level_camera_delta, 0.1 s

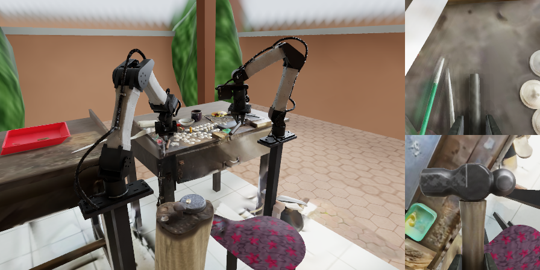R 189 378 1171, 12 95 28, 91 1 -40, 20. L -185 438 1124, -14 81 57, 98 2 22, 21. Camera 452, 0 36 93, 100 0 0

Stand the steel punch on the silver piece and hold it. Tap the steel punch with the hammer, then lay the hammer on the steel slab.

R500500500500500500480 L501506500498500500501
